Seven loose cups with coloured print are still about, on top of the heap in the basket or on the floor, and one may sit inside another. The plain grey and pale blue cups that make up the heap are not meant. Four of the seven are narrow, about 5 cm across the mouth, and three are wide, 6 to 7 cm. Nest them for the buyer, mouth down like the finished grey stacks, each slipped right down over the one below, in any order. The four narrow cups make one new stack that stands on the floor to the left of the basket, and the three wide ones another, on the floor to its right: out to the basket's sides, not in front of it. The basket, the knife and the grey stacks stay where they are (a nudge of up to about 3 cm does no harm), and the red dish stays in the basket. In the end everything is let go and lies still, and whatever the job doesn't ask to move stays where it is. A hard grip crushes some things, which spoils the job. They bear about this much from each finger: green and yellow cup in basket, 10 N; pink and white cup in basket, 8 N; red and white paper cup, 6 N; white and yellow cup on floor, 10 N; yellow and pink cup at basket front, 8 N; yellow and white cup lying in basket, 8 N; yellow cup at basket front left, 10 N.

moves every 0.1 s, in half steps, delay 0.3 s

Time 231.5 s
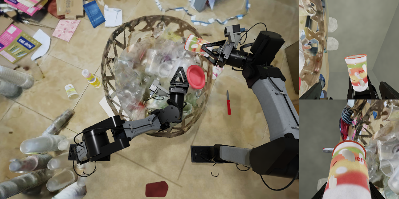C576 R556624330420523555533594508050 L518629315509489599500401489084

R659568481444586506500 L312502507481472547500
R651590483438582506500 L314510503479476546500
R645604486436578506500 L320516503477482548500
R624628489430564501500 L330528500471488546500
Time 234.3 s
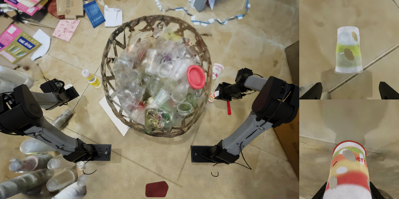C576 R603719313475596508481503402050 L371720319478589539586499551084

R503514492492502495500 L486492507504498502500
R504510494494502494500 L486492507504496502500
R504504498496502496500 L486492505504496502500
L486492505504496502500
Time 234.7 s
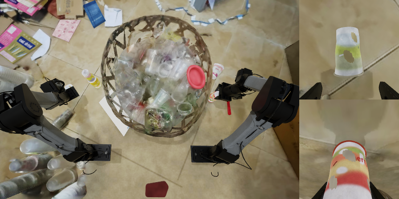C576 R603721312476597505481501402050 L371720319478589539586499550084

L486492505504496502500
R502498504 L486492505504496502500
R502500504 L486492505504496502500
R502498504 L490494505
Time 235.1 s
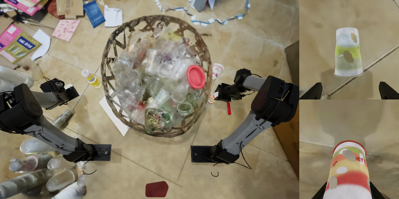C576 R603721311477597505480500402050 L371720320478589539586499550084

R502498504 L494496504
R502498506 L496496502
R502498506
R502498506
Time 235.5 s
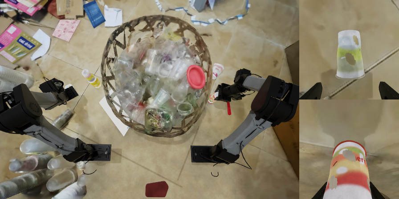C576 R603721311477597504480500402050 L369719320477589540586499551084

R502498506
R502498506
R502498506
R502498506
R502498504
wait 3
R498502502500500494500
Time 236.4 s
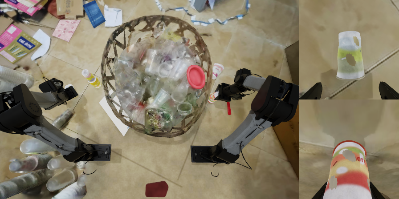C576 R603721312478597505480500402050 L369719320477588541586499552084

R494506502499500488500
R492512499499500486500
R491516493497502486500
R493518480495502490500
R494520476494502494500
R496522476494502496500
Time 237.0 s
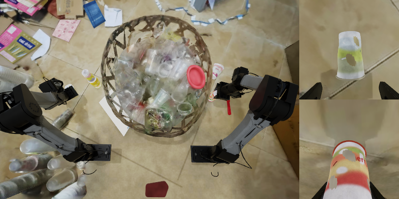C576 R602723314485599506481503402050 L369719320477588541586499552084

R494522478
R492526476494502500500
R492526476
R492524474
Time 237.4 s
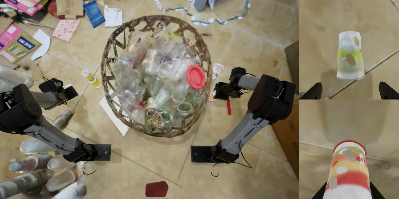C576 R603724315487599506480504402050 L369719320477588541586499552084

R492524474494500502500
R492526476
R492526476
R492530476494500502500
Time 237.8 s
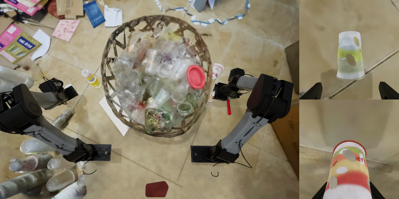C576 R603727315487599506480504402050 L369719320477588541586499552084

R500500500500500500500
R500500500
hold
hold
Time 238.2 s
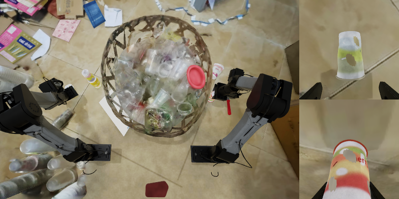C576 R602727315487599507480504402050 L369719320477588541586499552084

hold
hold
R500500498500500500535
R500502498500500500535
R500500498500500500517
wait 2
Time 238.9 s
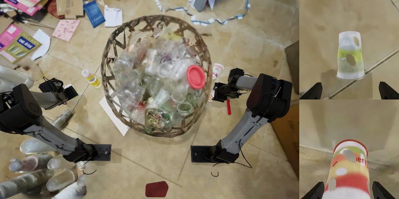C576 R603727315488599507480505402085 L369719320477588541586499552084

hold
R500494498 L498512504
R502488498 L497522510
R504468496 L491550521500498500500
R508450497 L491578521
R510442505 L499582508492498497500
R517430515510500495500 L502568504492498497500
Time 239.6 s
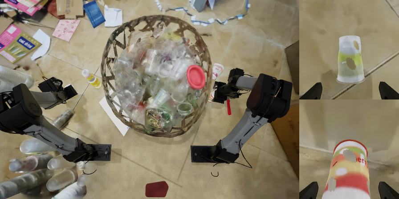C576 R602727314487599506480503402085 L367719324475586544586499552084

R519428513510500495500 L501552508
R519432513510500497500 L501546508
R519438515510500497500 L504546500
R519444515510498497500 L506544496494498498500
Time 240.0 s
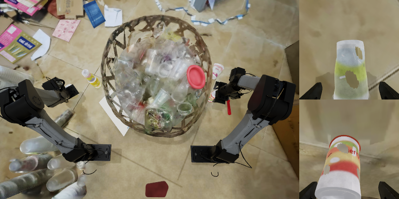C576 R602720312486599503480500402085 L365728327476587543585498553084

R517450515510498497500 L506540494
R517452515510498497500 L506536494494500498487
R517454515510498497500 L507536491494500498487
R517454513510500495500 L508536493494500498493
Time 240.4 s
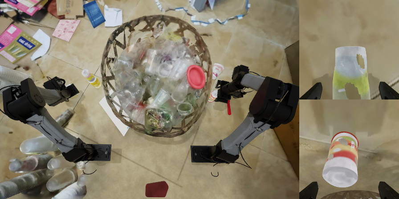C576 R602716312486599503480500402085 L364731328476587543585498553084

R517452513512500495500 L509538491494500498500
R517456513510500497500 L509536491494500498500
R515462511510500497500 L511532489494500498500
R515470511510500497500 L511528489
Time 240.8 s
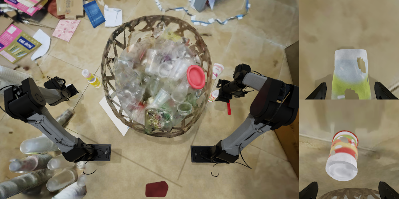C576 R602713313486599504480501402085 L363732329476587543585498553070

R515472511510498497500 L511528489
R513472509508498497500 L511528489
R513472509508498497500 L511528489
R515472511510500497500 L511528489
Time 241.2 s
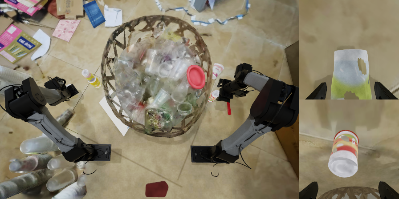C576 R603712313486599504480501402085 L363733329476587542585498553070

R515470511510500497500 L511528489
R513472509510500497500 L509522487
R513470511510498497500 L506512494
R513472509508498497500 L504504498
R513472509508498497500 L504504500
R513472509508500497500 L504504500
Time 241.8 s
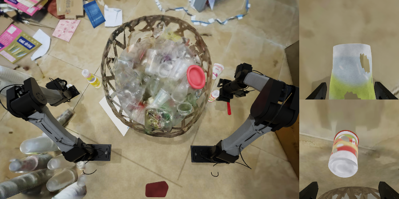C576 R603712313486599504480501402085 L364736328476588541584498554070

R513472511508500497500 L504504500
R513472511510500497500 L504504500
R513472511510500497500 L504504500
R513472509508500497500 L504502500
R513472509508500497500
R513472511510500497500
R513472511510500497500
R513472509508500497500
